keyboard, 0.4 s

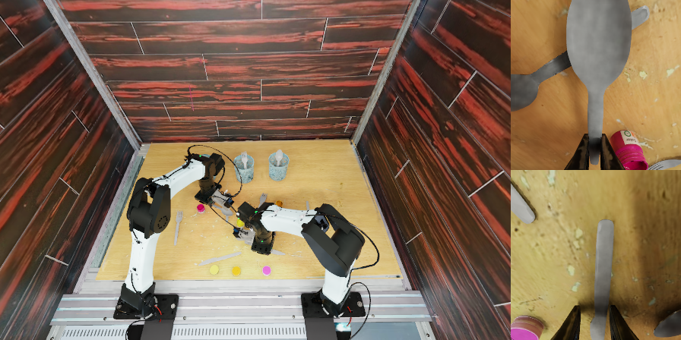R 21 867 304, 2 100 -5, 29 4 96, 28. L -199 849 490, -3 100 -7, -47 -8 -88, 10. Camera 881, -1 78 62, 100 1 0

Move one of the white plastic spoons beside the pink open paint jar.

R> d22 r34 w13 e4 L> a19 r2 s40 q13 x5
